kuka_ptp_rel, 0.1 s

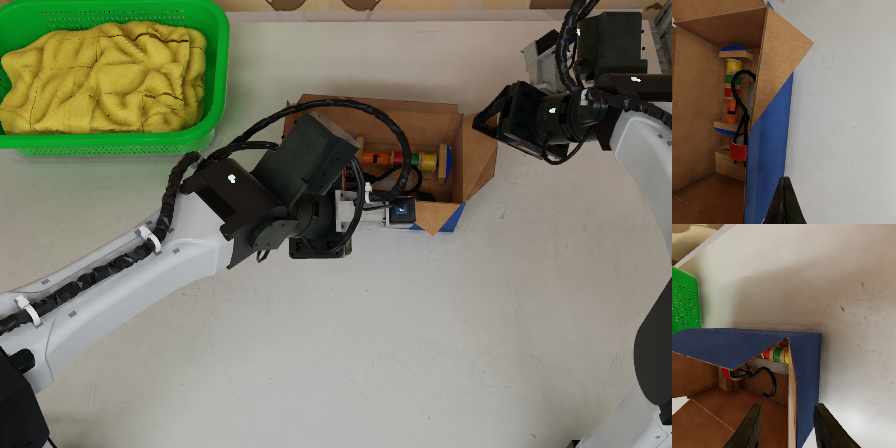R joints -1 107 88 -44 -30 16, 450 -227 142, 39 50 -77, -4 -83 -56, 37. L joints -45 105 86 -39 3 48, 324 -34 140, 33 -41 -85, -94 -1 -35, 0. Camera 14 -27 834, 40 1 -92, 0 -100 -1

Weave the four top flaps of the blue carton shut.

R: PTP_REL {A1 0.03, A2 0.00, A3 0.14, A4 -0.13, A5 0.01, A6 0.03}
R: GRIP(36.2)
